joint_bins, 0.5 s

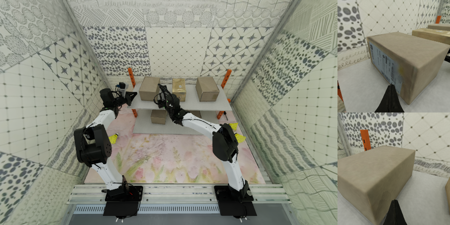R joints 43 127 108 15 16 0, 526 114 286, 89 45 -9, 45 -89 1, 0. L joints 13 109 82 20 57 6, 539 284 288, 71 -70 -8, -70 -71 2, 0. Camera -36 57 783, 63 0 -77, 0 -100 0

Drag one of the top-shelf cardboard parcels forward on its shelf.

131 153 171 111 132 129 0 116 132 134 130 120 127 0
